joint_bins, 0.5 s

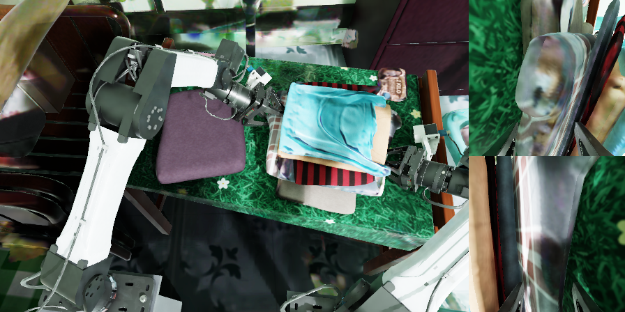R joints -42 146 82 -55 -65 -44, 352 -326 45, 45 81 -37, 3 -43 -90, 52. L joints -19 149 104 -26 56 -24, 446 -82 64, -9 -84 -53, -5 -53 85, 59. Camera -17 -60 686, 48 10 -87, 11 -99 -5

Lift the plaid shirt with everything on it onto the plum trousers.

128 128 129 128 128 127 140 128 128 129 128 128 128 157
